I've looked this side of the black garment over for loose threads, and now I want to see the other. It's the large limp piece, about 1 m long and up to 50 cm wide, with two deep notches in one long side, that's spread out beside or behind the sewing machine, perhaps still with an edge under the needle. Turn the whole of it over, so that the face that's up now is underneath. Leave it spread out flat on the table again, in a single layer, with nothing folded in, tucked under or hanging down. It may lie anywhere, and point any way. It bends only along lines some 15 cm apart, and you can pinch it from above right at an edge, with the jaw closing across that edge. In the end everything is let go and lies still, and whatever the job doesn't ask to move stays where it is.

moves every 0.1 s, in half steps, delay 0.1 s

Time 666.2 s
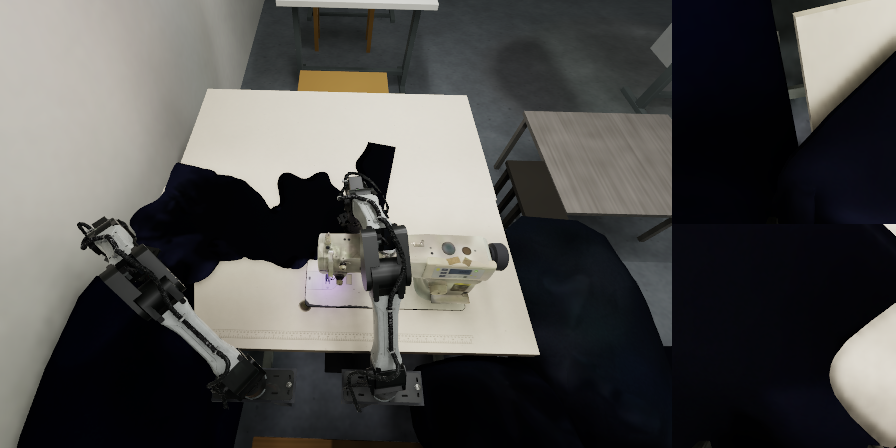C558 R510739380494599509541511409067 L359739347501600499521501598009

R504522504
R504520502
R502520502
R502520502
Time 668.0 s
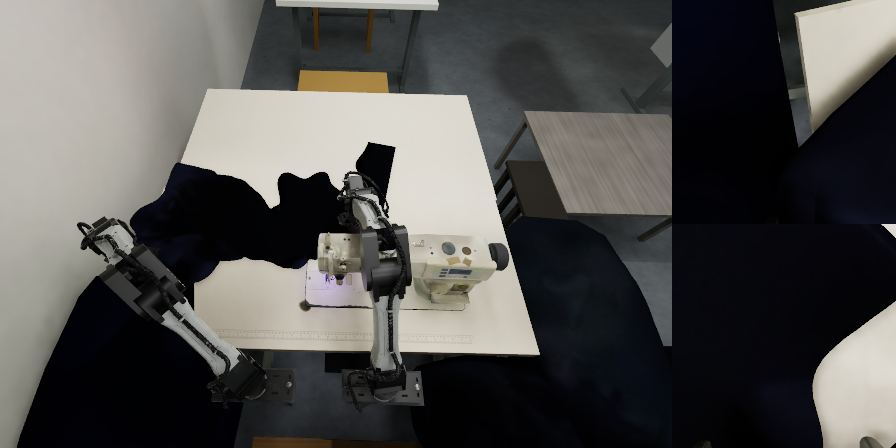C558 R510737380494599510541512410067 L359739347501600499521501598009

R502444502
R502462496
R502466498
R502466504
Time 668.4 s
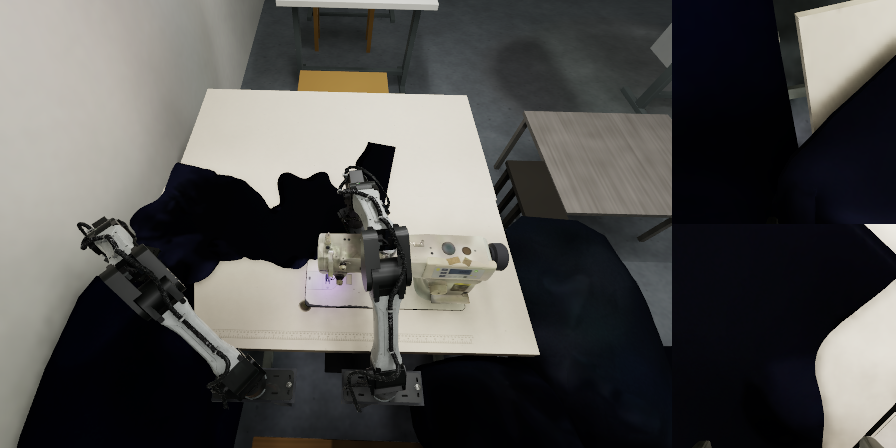C558 R510733380494599508541510409067 L359739347501600499521501598009

R501466506
R501466508
R501470508
R501478506
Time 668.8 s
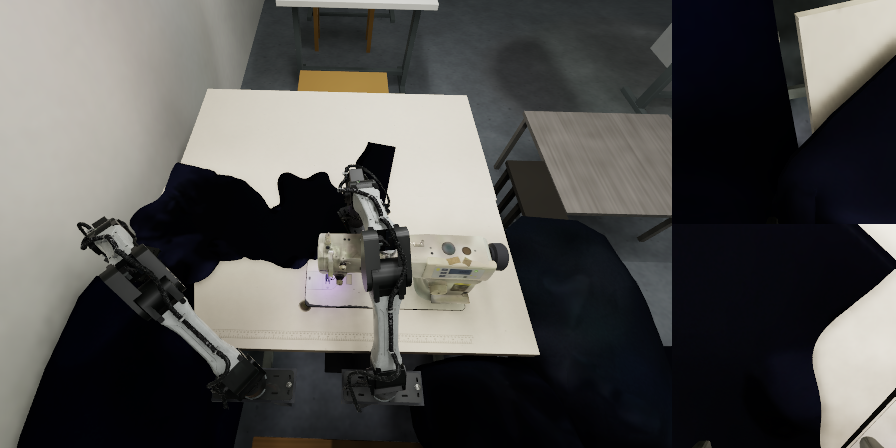C558 R510731381494599509541510409067 L359739347501600499521501598009

R502490502
hold
R500506500
R500506500
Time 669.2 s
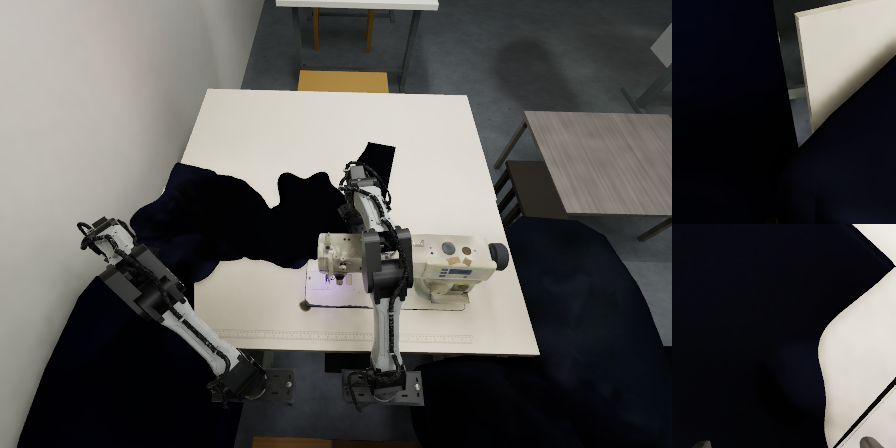C558 R510729381494599511541512409067 L359739347501600499521501598009

R500504500
R500504500
R500504500
R500504500
R500504500
R500504500
R500504500
R512504501496502498500 L507502507
R526502505494502497500 L514502514500498500491
R534500506494504497500 L522502521
R538508504492504497500 L527500525
R530520498488500497500 L529500528
R521526494486498496500 L525500523
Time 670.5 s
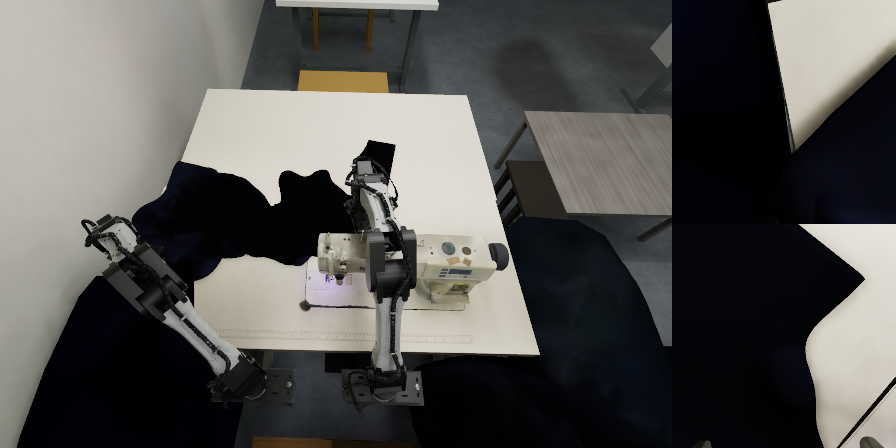C558 R515725383494599513537514408067 L361740350500600500520500598009

R515530494486496496500 L520500516
R515532492486496496500 L518498514
R515530494486496496500 L518500514
R517528496488496497500 L520500516498496500491
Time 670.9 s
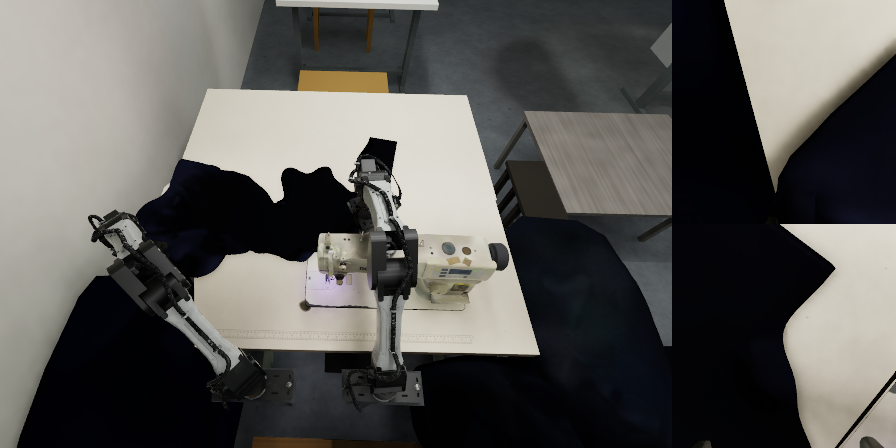C558 R517724384495599511536512408067 L363740352500600500520500598009

R515528496488496497500 L520500515
R511530493490496497500 L515498510
R505532493490496499500 L509498505
R503532492490496499500 L506500503
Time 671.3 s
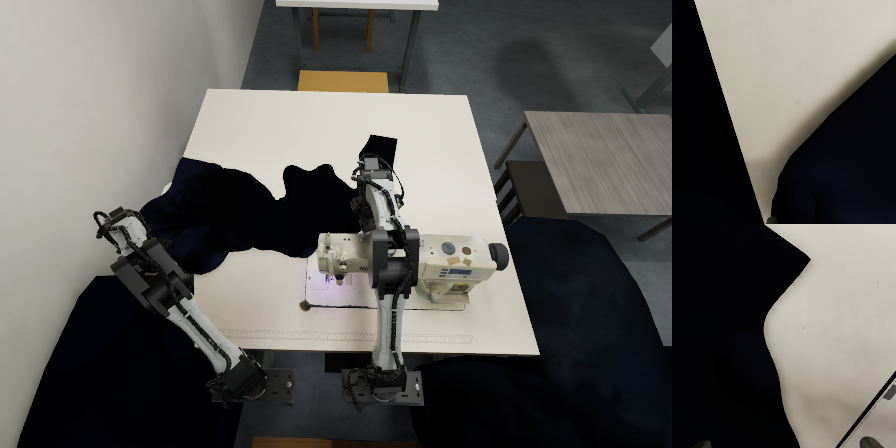C558 R519724384496599510536511407067 L365740354500600500519500598009

R503532492490496499500 L506498501
R503532492490496499500 L506498503
R503528494492496499500 L506500501
R500516496494498499500 L506500501
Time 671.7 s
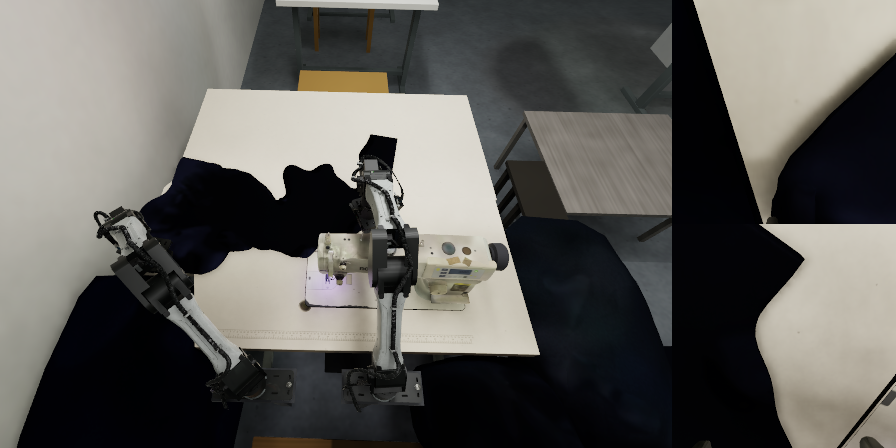C558 R519727383496600507537508407067 L365740355500600500519500598009

L504500500
hold
hold
hold
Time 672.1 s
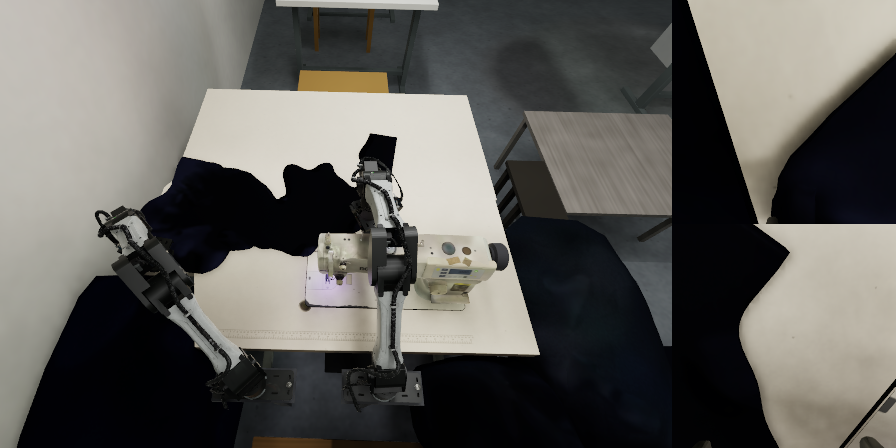C558 R520728383496600505538506408067 L366740355500600500518500598009

hold
R494508519500496500500
R487514539500494500500
R488534535500494500500
R493548511
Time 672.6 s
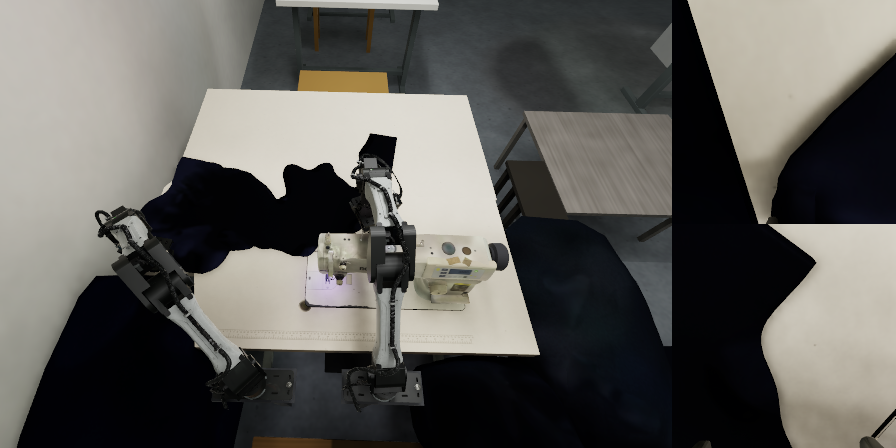C558 R519730389496600507539508408067 L366740355500600500518500598009

R495548493
R494544497
R494542503
R493540505
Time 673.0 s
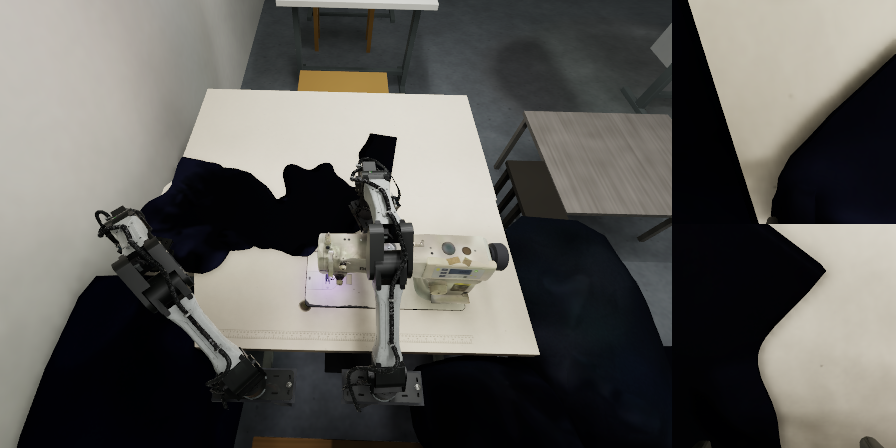C558 R519734387496600504539505408067 L366740355500600500518500598009

R493538505
R494534503
R494532503
R494532501
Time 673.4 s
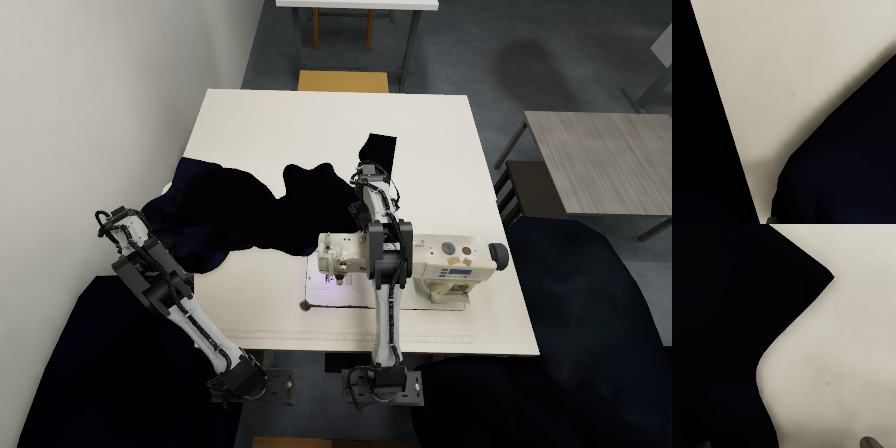C558 R519737388496600504539506408067 L366740355500600499518501598009

R494534501
R494532501
R494526501
R494520501
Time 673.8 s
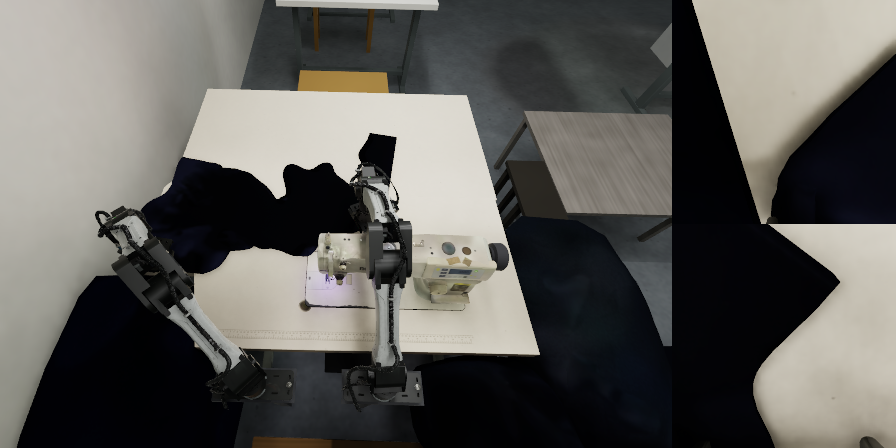C558 R519740388496600505539506408067 L366740355500600499518501598009

R494518499
R494518499
R494516497
R494516497
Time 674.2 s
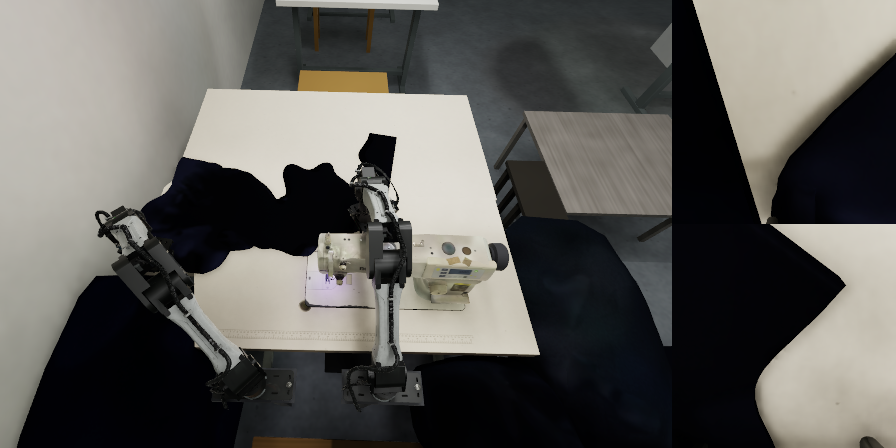C558 R519740388496600505539506408067 L366740355500600499518501598009

R494516497
R494516497
R495516495
R495516495
R494516497
R495516495
R495516495
R495516495500498500460
R495514495500498500460
R495514493500498500460
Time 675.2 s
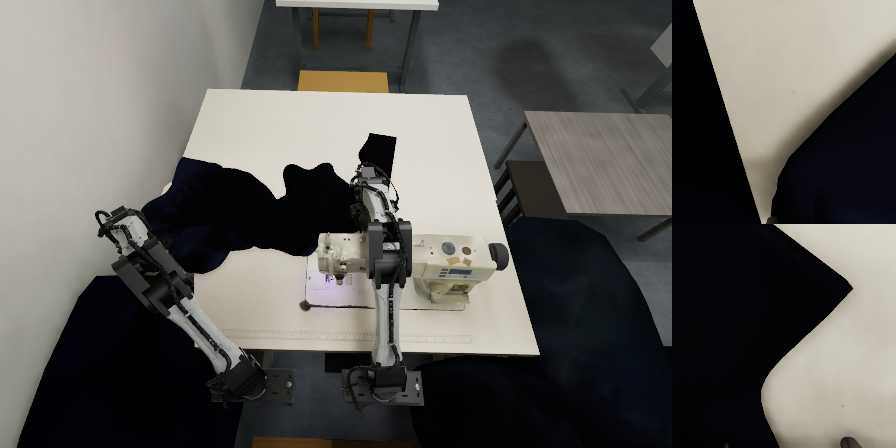C558 R519740389496600507539508408040 L366740355500600499518501598009

R495516487496500500470
R495516491496500502479
R493516495496498504491
R490514497496498504492
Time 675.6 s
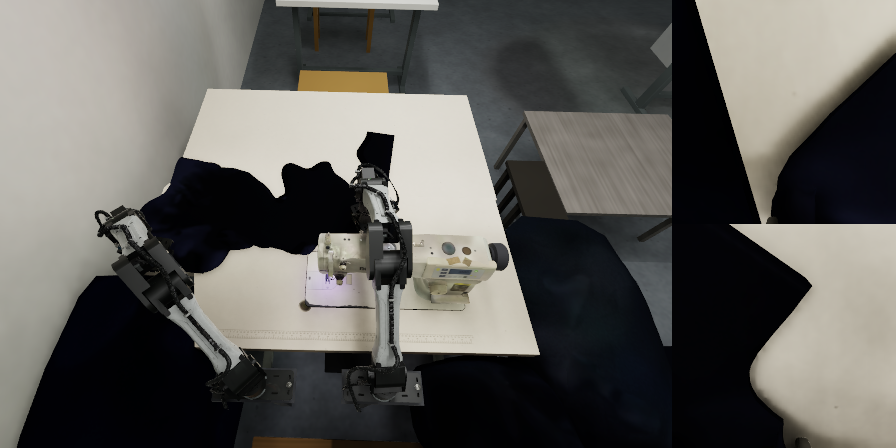C558 R520740388498600507539507408009 L366739355500600499517501598009

R492514497498498504492
R492512497
R492512497
R495512495
R495510495
R495510495
R495510495
R495510495
R495510495
R495510495
R495510495
R495510495
R495510495
R495510495
R500498498499496506492 L504486500515500494491
R506488501501496512492 L510470503530498487491
R512476503502496516492 L515456510542496483491
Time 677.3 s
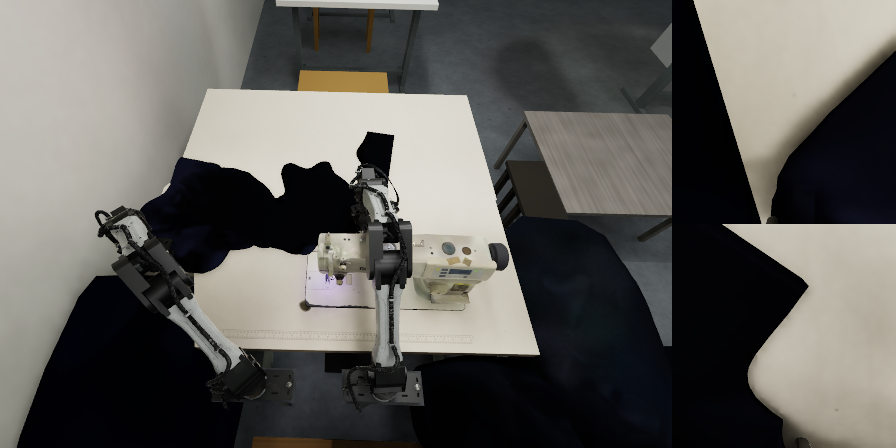C558 R520741388497600507538508408009 L366740354501600502518498598009

R513466508506496521492 L518438516551492480491
R515452512507498523492 L519426530559492481491
R516442514509498523492 L517420540563490481491
R520424516513500526492 L519408547566488484491
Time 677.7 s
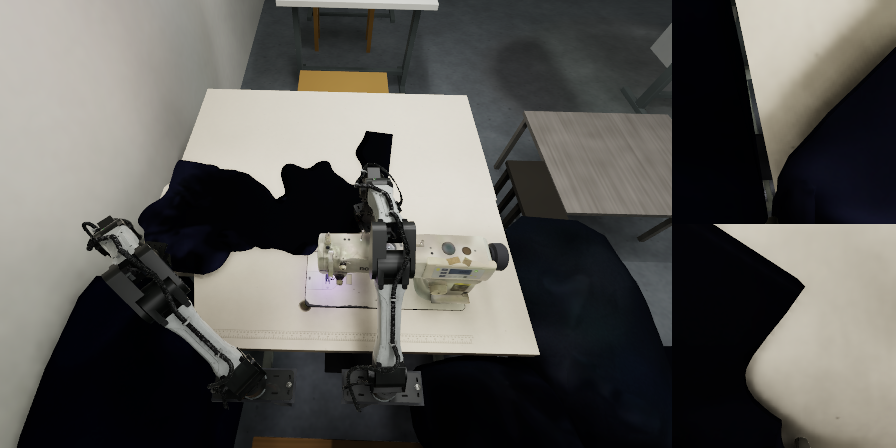C558 R521740389490599508537511408009 L369735352510598516513482598009

R522410519517502526492 L516394552568486486491
R524390519521506527492 L516372556570484488491
R526370521525508525492 L513354560572482490491
R529348526531512526492 L513342560572480490491
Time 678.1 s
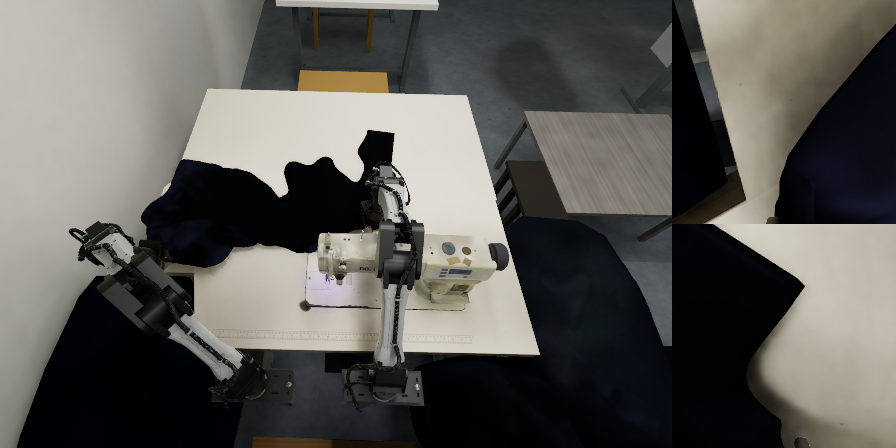C558 R523738391479597511535518408009 L373725355517591539507460591009

R527354523530510518492 L502374551557482495491
R531336526534514516492 L494366550559480495491
R525350525533512510492 L485396543548482500491
R529336528537514512492 L489372545556480501491
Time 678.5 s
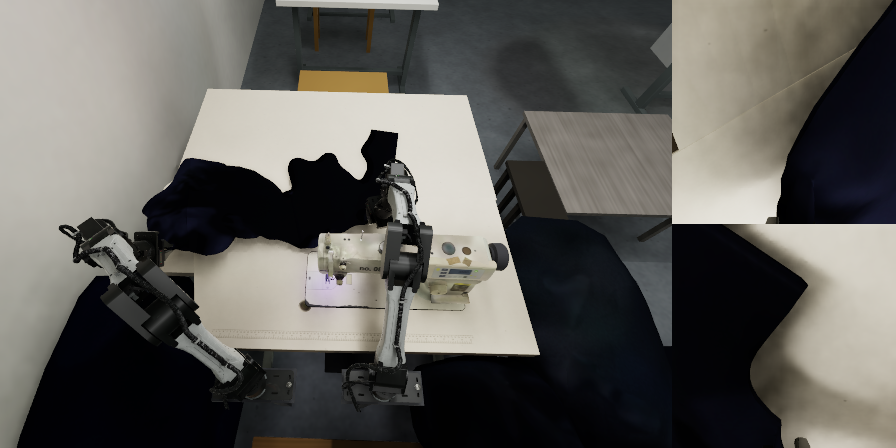C558 R525732392470594516529525408009 L378713359519581555498444583009

R527352525533514508492 L483386540550484504491
R533340528537518512492 L487362545558482505490
R529352526533516508492 L483382538549486508490
R535334526541520511492 L492360537555484509490
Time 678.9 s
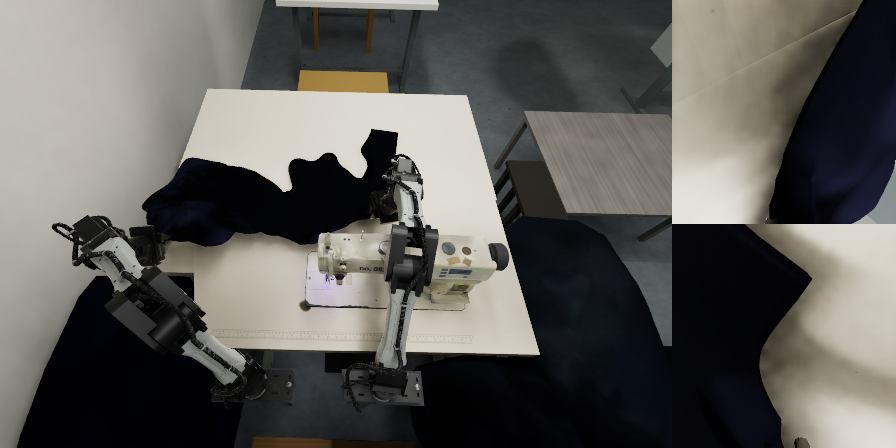C558 R527725393465591522525531408009 L379704362517573566491434575010

R533346524538518506492 L488380533547488510490
R530358522534518506492 L487400527541492511490
R532350518537522508492 L496382530545490509490
R539336511543526513492 L507356525551488510490
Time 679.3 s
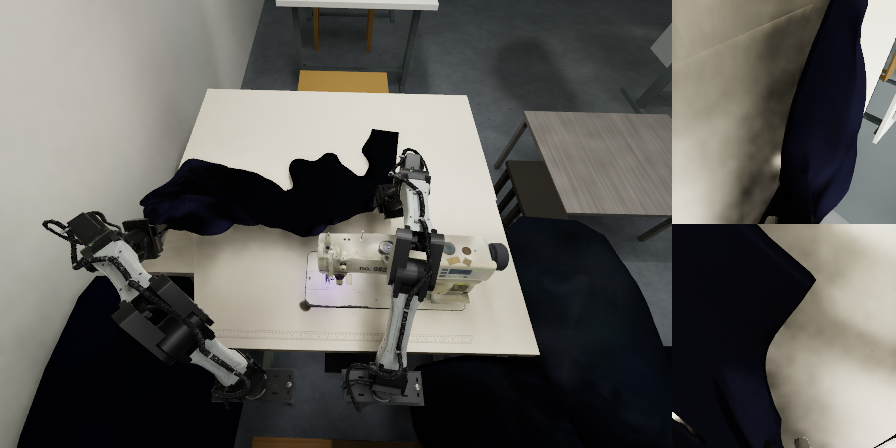C558 R528717394463588529521538410009 L380694364513564576486426565010

R539342511541524511492 L503360523549490514490
R537354510536520506492 L493372523544494517490
R539346511539522507492 L495360522548492520490
R542334499545524511492 L506342515550492518490
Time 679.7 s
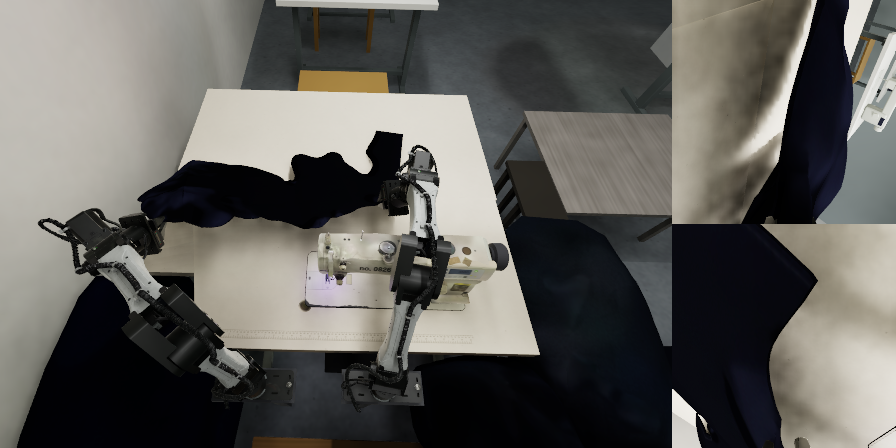C558 R530709394461584538513546412009 L382685365509556582481420557010

R539340497543522509492 L507352513546492518490
R536350502540520505492 L501368512542496521490
R538342500543520507492 L505362509542496519490
R540336489545524511492 L518346502544496517491
